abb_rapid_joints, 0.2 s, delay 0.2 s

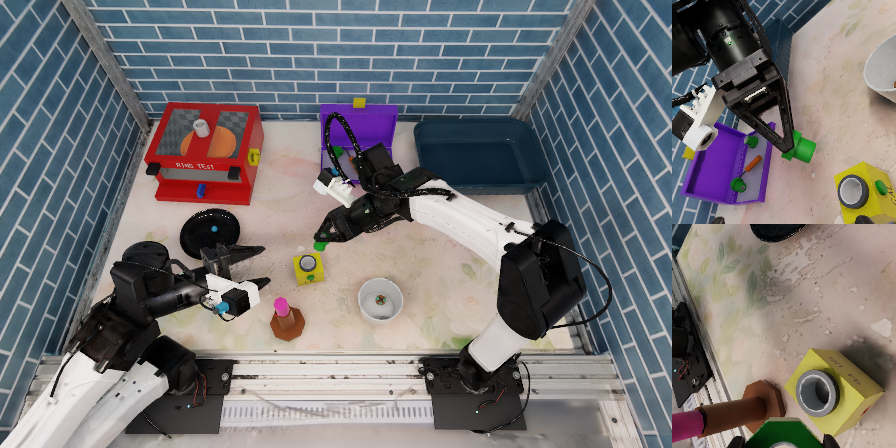R joints 35 96 73 -39 -42 3, 257 7 162, -9 75 -66, 63 -46 -62, 33. L joints -28 23 29 -24 32 61, 152 120 235, 45 -85 -28, -65 -10 -75, 57. Camera -118 -8 833, 51 -1 -86, -1 -100 1
T_ROB_R: MoveAbsJ [35.1,95.6,72.8,-38.9,-41.7,3.3], vmax, fine, tool0;
T_ROB_R: g_MoveTo 33.2;
T_ROB_L: MoveAbsJ [-27.7,23.4,29.2,-24.0,32.2,61.4], vmax, fine, tool0;
T_ROB_L: g_MoveTo 57.5;

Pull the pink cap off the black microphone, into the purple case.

T_ROB_R: MoveAbsJ [42.3,91.9,68.5,-34.1,-27.1,-8.3], vmax, fine, tool0;
T_ROB_R: g_MoveTo 0.0;
T_ROB_L: MoveAbsJ [-38.6,21.9,33.1,-39.9,19.0,38.9], vmax, fine, tool0;
T_ROB_L: g_MoveTo 58.4;
